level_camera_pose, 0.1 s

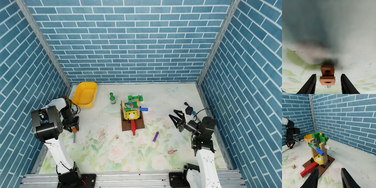R 177 657 403, -72 6 69, 70 2 72, 40. L -457 894 420, 7 95 -31, 97 0 22, 43. Camera 914, 0 77 64, 100 0 0
R544664351428506569570502572040 L386723355507595469597500522043

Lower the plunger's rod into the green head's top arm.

L386724355507595469597500522000
